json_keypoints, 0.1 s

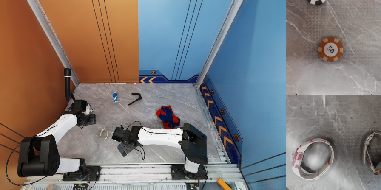R 135 37 85, 21 16 -97, 64 -77 1, 98. L 302 325 81, 39 7 -92, 16 -99 -1, 66. Camera -133 -31 855, 66 -1 -75, -1 -100 1
{"right": {"points": [110.3, 17.4, 200.7, 96.8, 82.1, 84.4, 173.0, -8.4, 85.4]}, "left": {"points": [254.2, 316.5, 191.1, 308.4, 282.6, 80.8, 294.7, 367.6, 81.5]}}

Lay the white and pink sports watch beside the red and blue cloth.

{"right": {"points": [90.4, 28.5, 205.5, 90.6, 97.5, 90.8, 153.2, -3.5, 91.7]}, "left": {"points": [260.5, 326.9, 182.5, 318.5, 291.1, 74.8, 307.8, 376.1, 74.9]}}
